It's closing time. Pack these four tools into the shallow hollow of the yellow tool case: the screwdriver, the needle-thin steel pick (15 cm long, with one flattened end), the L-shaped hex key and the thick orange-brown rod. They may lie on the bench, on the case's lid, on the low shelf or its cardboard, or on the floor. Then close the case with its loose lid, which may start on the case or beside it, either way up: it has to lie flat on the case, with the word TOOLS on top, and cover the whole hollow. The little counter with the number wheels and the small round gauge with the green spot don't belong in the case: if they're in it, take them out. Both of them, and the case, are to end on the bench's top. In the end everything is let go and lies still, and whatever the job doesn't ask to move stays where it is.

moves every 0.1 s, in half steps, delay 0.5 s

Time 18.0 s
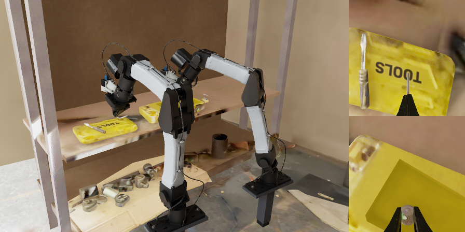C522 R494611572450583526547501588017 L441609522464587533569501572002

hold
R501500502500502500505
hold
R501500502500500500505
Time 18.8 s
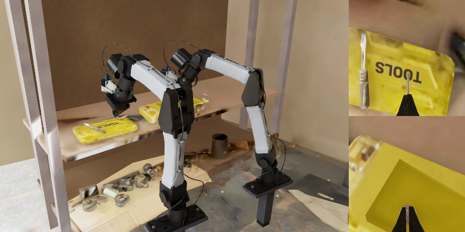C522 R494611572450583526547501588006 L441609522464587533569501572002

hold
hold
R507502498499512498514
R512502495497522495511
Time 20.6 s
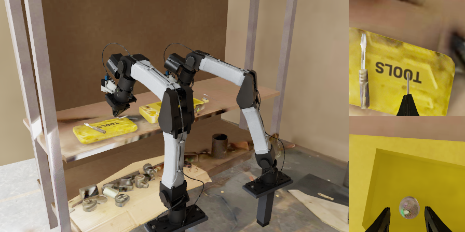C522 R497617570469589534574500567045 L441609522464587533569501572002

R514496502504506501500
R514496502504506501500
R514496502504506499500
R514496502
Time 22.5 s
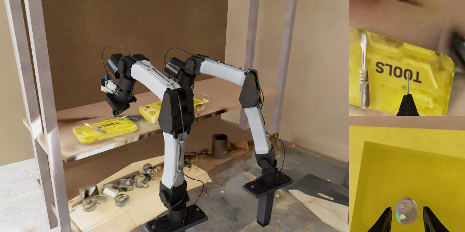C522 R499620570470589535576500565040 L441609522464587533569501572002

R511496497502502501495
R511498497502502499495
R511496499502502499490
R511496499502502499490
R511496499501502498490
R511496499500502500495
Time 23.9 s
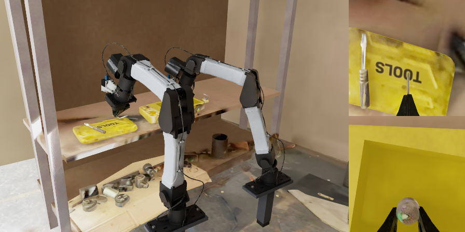C522 R500618569471589535576499565027 L441609522464587533569501572002

R497502503
R497502503
R497502503
R497502503
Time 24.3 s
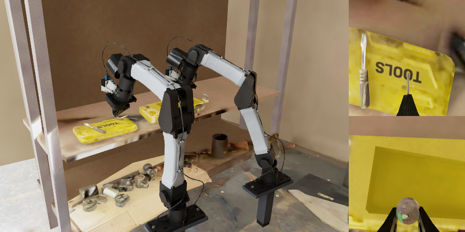C522 R501610569471589535576500565027 L441609522464587533569501572002

R497502503
R497502503
R497502503
R497502503
R497502503
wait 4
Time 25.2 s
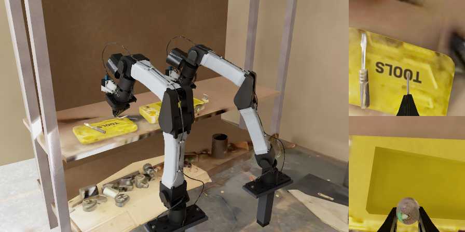C522 R501610569471589535576500565027 L441609522464587533569501572002

hold
hold
R507484504504500507500
R514468510508500515500
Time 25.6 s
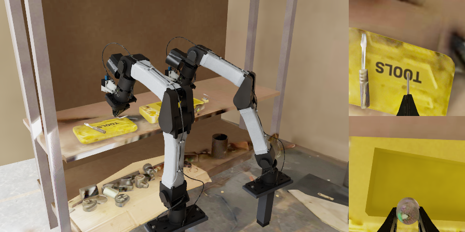C522 R500610569471589535577499564027 L441609522464587533569501572002

R549470526507504512500
R587470537502506507500
R628476561499512502500 L505488505
R644484572498512499500 L507476510
R647498568497508497500 L530470535501506498500
R640508562497506497500 L546470565502510499500
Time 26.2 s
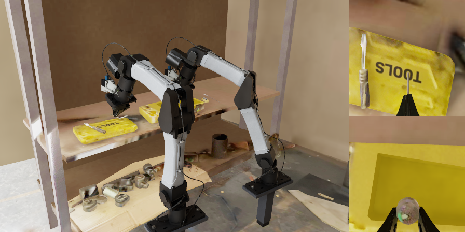C522 R499610570468587537577501564027 L441609522464587533569501572002

R618520548497500497500 L572488593502514499500
R596526535497498497500 L588496608502514499500
R564536518496494499500 L597498614502512499500
R542542506498492501500 L596498616504508501500
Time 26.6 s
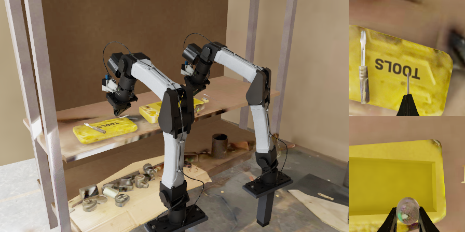C522 R516607580472587541583501556027 L442608521465588532569501572002

R523540494498490501500 L597504614504506501500
R514534487498492501500 L597508612506504502500
R510528486499492504500 L590508602507504504500
R510528488499494504500 L582508594507502504500
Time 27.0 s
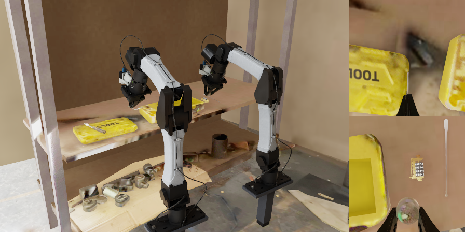C522 R539611593479588542588498547027 L458605537471587539578498562002

R510524488499494504500 L559512577505500505500
R510522488 L545522562498498506500
R510512488501496504514 L524530540493496504500
R510504488501496504512 L512534524488496505500
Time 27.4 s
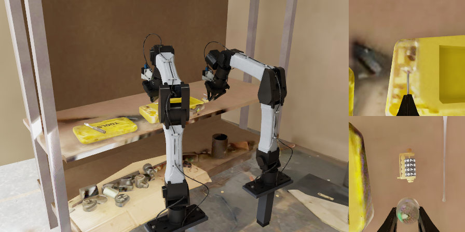C522 R542617594480589541588498548027 L475605554476587543584496554002

R509482490501496504507 L500522515491496504500
R509466490 L499510512496498505500
R506446493 L499502512
R501432502503496505500 L499502510
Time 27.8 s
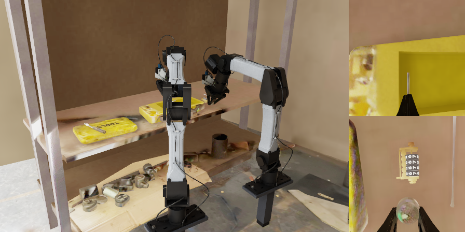C522 R542622594480589540587498549027 L488608567477586546586496550002

R499444510 L499502510
R501458517501498504500 L499502510
R508474538501500504500 L499502510
R513484556501502504500 L499502510
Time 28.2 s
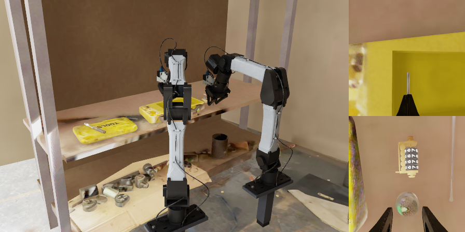C522 R543620592480590540587498549039 L489612568477588541586499551002

R515490571499502502495 L499502510
R516492577499500502495 L502504509
R515492573501500504500 L500504506
R515492564503498505500 L501504504
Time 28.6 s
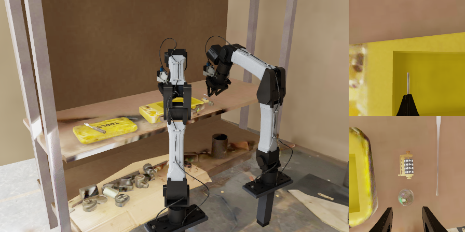C522 R543611594479589542588498548039 L489612568476588541586499552002

R512492545503496505500 L501504504
R508494529501496504500 L501504504
R504496514499494504500 L501504504
R503498505499494504500 L501504504
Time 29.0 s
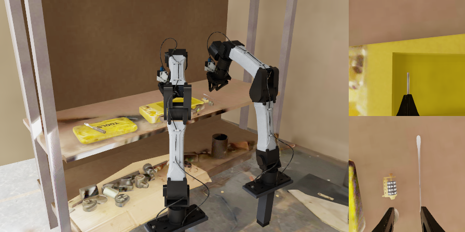C522 R545609605481588543590498544035 L489612569475588541586500552002

R504500501499494504500 L501504504
L501504504
R504500501 L501504504
hold
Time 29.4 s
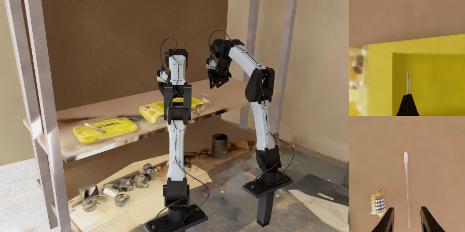C522 R547608615481587545591498542035 L489612569475588541586500552002

hold
hold
hold
hold
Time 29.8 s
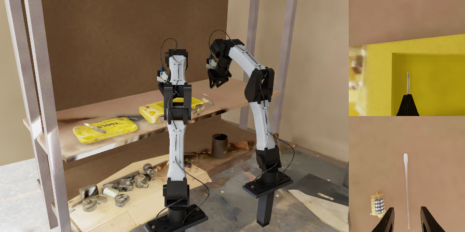C522 R547608615480587545591498542035 L489612569475588541586501552002

hold
hold
hold
hold
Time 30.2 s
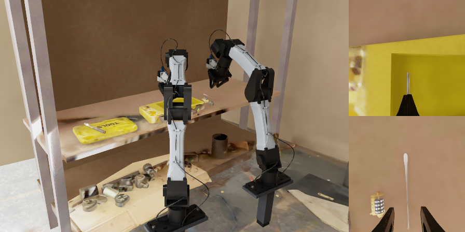C522 R547608615480587545590499543035 L489612570475588541586501552002

hold
L499514498
L499530496
L499544489496498499500
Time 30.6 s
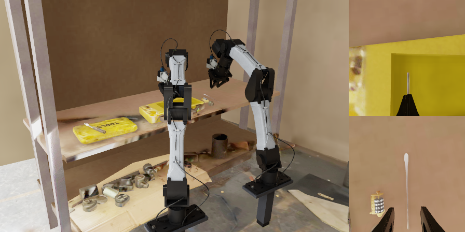C522 R547608615478587544590500544035 L489612570475588541586501552002

L500536479
L500516479
L500512477
L500510479498500499514
L500510479496500499511
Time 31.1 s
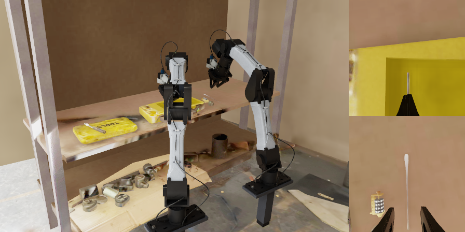C522 R547608615478587544590500545035 L489617572475588540586501552002

L497510481496500499505
L495510480
L497510481
L497510481
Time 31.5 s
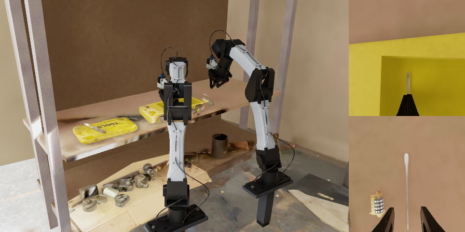C522 R547608615478587544590500545035 L489620571474587542585500552004

L497496481
L495482480
L497466482
L497458497
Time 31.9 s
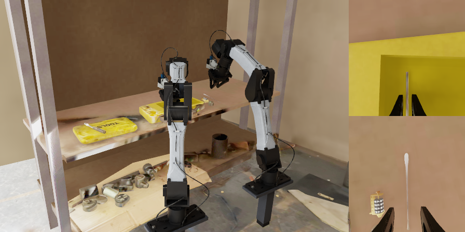C522 R547608615478587544590500545035 L490620571474587543585500552012

L491458495502498499500
L484460489504498499500
L459464468502496499509
L439466445501494496509
L406470411499490496511
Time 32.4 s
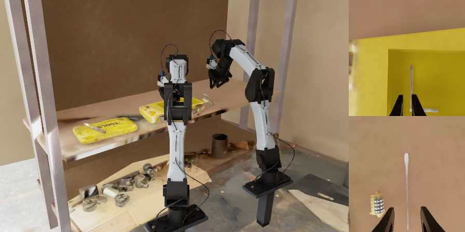C522 R547608615478587544590500545035 L490616569474588541585501552012

L396468383499490496507
L394472368499492496509
L399480370501494496506
L402488375501494498510
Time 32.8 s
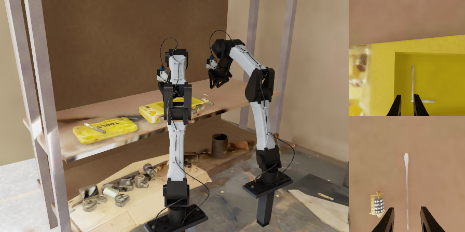C522 R547608615478587544590500545035 L487611568474587541585500553019

L407492380502496501508
L409492381504496501505
L411496379503496503500
L422498385505498504500
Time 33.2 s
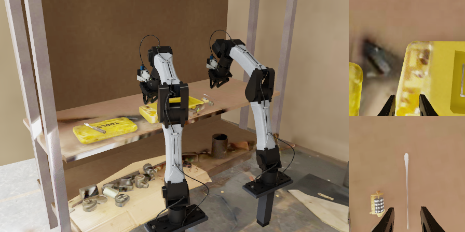C522 R547608615478587544590500545035 L468606550470588538578500563032

L430502393505500504500
L448502413505504504500
L459504430505506504500
L478504452506508502500
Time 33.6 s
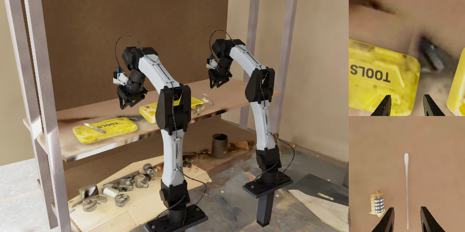C522 R547608615478587544590500545035 L448604530464587535570500572041

L489504466506508502500
L503502482504510499500
L509500490504508499500
L512500495504508499500
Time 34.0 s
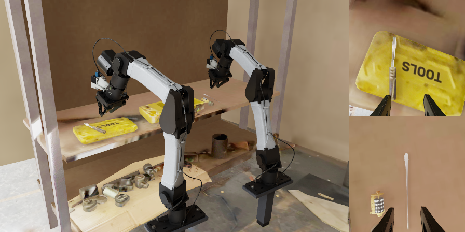C522 R547608615478587544590500545035 L433603512458585533563501577041

L512500493504506499500
L512500493504504499500
L512500493
L512500493
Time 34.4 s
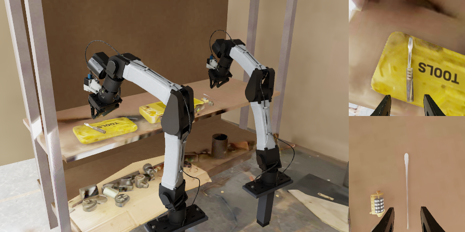C522 R547608615478587544590500545035 L429604507458584534564501577041

L512500493
L512500493
L510500494
L505502497
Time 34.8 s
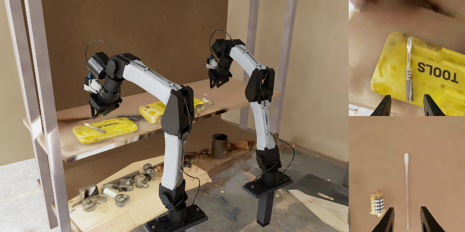C522 R547608615478587544590500545035 L429604508458584534565501576041

hold
hold
hold
hold
hold
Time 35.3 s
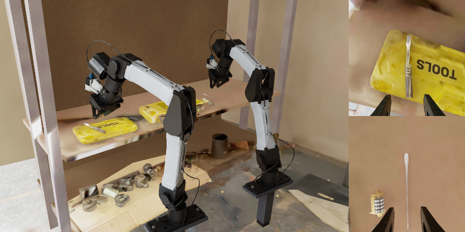C522 R547608615478587544590500545035 L430603507458583536565500576041

hold
hold
hold
R499518504 L499516504
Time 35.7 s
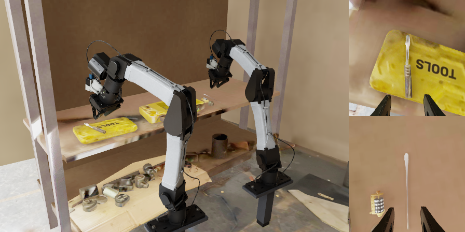C522 R547608615478587544590500545035 L430604507458583536565500576041

R498536508 L496534505
R497552510 L496548507
R497558510 L497552510
R498550508 L497548510
R496542505 L497542510
R499530504 L498530508
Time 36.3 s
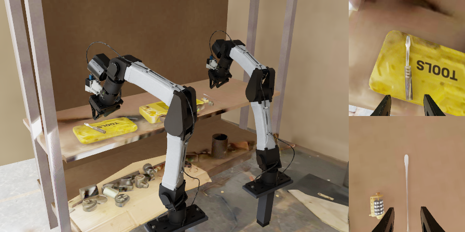C522 R547609616478586545590500545035 L430605507458583537566500575041

R500522500 L500524506
R501520498 L503518505
R501518498 L503516503
R500520500 L503516505
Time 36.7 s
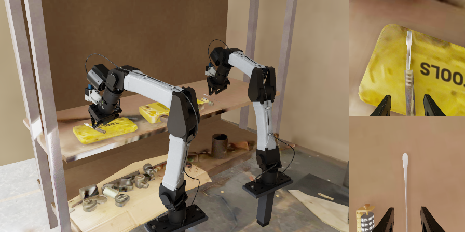C522 R546619618478587544590500544035 L428614508458583537566499575041

R500526500 L503522505
R500526500497498497495 L503522505497500495495
R501526498493498496495 L505520504495500495495
R501526498493498496492 L503520503495498495492
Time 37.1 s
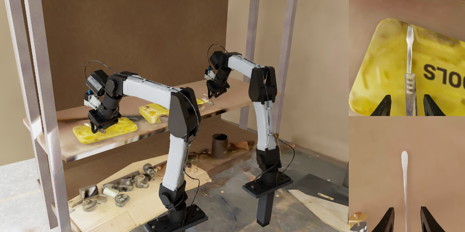C522 R546623619478587545590500544035 L427618508458583537566499575041

R501524498493498496492 L502520501495498495492
R502526499493498496492 L504520501495498495492
R502526499493500494492 L504520501495498495492
R502526499493500494492 L504520501493498494492
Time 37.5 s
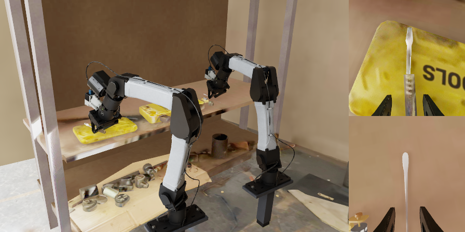C522 R546623619476585547590500545032 L427618509457582538566499575038

R502526499493500494492 L504520501493498494492
R502526499493500494493 L504520501493498494492
R504526499493500494495 L504520501495498495492
R504524499493500494495 L504520501495498495493
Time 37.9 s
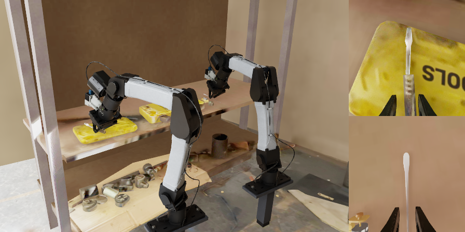C522 R546623619476585547589501545022 L427618509457581539566499575028

R504524499493500494495 L506520502496498493494
R504524499493500494495 L505520504494498492495
R504524499493500494500 L504520501494498492495
R504524501493500494500 L503520503496498493506
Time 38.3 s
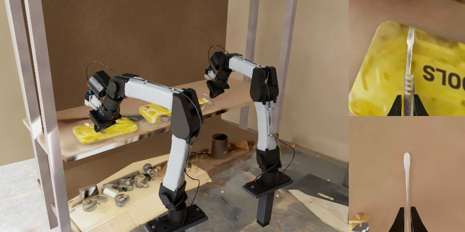C522 R545623619476585546589501545009 L427618509456581539566500575015

R504524501493500494506 L503520503496498493500
R506508500493500494500 L506504502496498493500
R507490498493500494500 L506488500494498492500
R504468499495500495500 L506468500496498493500
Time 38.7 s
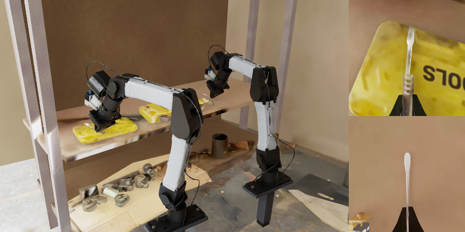C522 R545623619475585546589501545005 L427618509456581539566500575013

R500452508 L499452504
R494446513 L494446507
R494446515508498502500 L494448507
R494466515506498502500 L494466507
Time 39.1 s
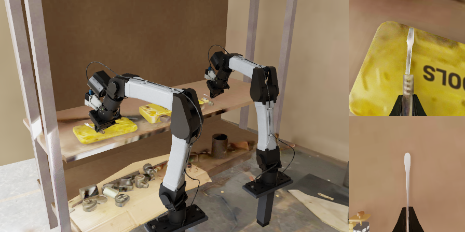C522 R546622618476586545589501545005 L428618508457582538566500575013

R492484514 L493480509
R495494511 L493490509
R495496511 L494490507
R495494509 L494488507
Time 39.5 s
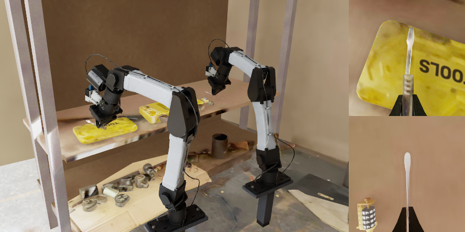C522 R547618616479588542590500544005 L429614508460584536566499575013

R495492509 L496488507
R493494509 L496488507
R495492509 L496490507
R495492509 L496490507
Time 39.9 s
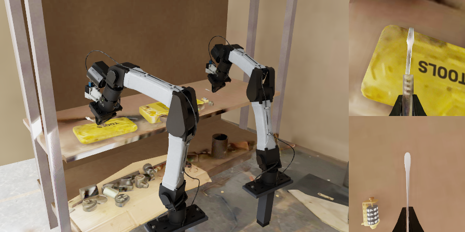C522 R547614617479588543590500545005 L429611508459584537566499575013

R495492509 L496490507
R493492510 L494490507
R493492510 L494490507
R496494507 L496492505
R496496505 L496492505
R496496505 L496492505
R496496505 L496492505
R496496505 L496492505
R496496505 L496492505
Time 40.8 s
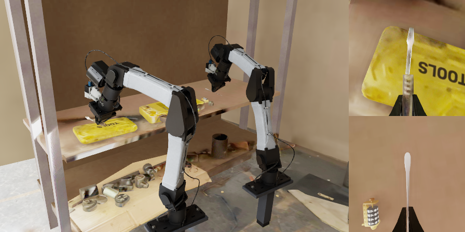C522 R547614617478588543589500545005 L429611508459584537566499575013

R496498505 L499496504
R497498503 L499496504
L499496504
L499496504
L499496504
L499496504
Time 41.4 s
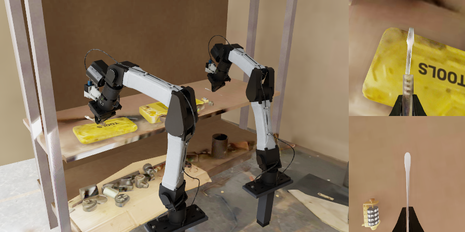C522 R547614618478587544589500545005 L428610508459583537565499576013

hold
hold
hold
hold
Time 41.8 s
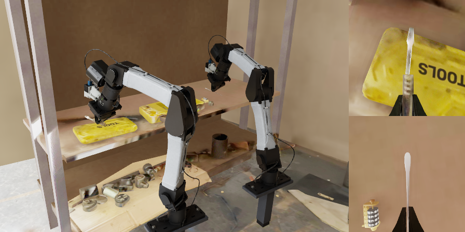C522 R546614618478587544589500545005 L428610508459583537565499576013

hold
R496490499500498500500
R495480496500496500500
R478474483502478499500
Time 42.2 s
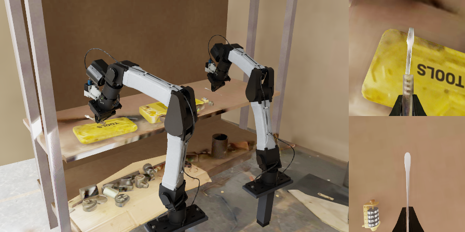C522 R546613618478587544589500545005 L428609509459583537565498576013

R461472470505460497500
R439480452507436496500
R418490436508420494500
R411496423508408492500
R412494413510404494500
R418492408512402495500
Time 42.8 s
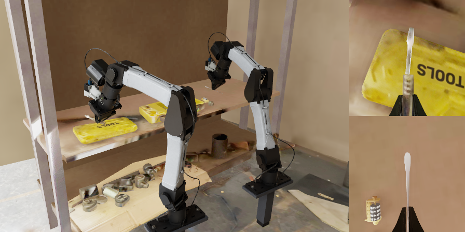C522 R546610617478588543587498549005 L428609509459583537565498576013

R419492403513402497500
R422490399516402500500
R425490396518402501500
R428486393521402506500
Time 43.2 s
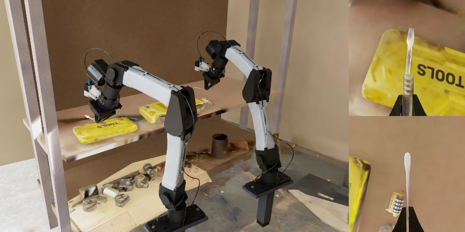C522 R537609611469587537568493573005 L428609509459583537565498576013

R431484391523404508500
R437484397522410510500
R442486405523416513500
R456498419520430512500
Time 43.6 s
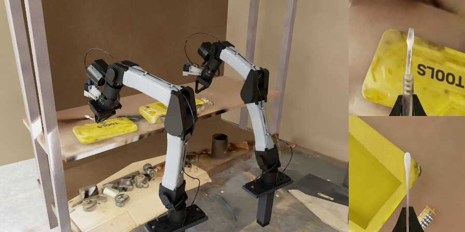C522 R524610600458587524527487595005 L428609509459583537565498576013

R468510431514444510500
R484516448508462508500
R493518459504476507500
R499516466500486506500
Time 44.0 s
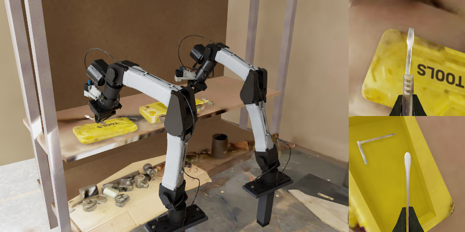C522 R512610585449585509476476594005 L428609509459583537565498576013

R500512469500490506500
R500510471498492506500
R500512471498494506500
R498510470498494506500
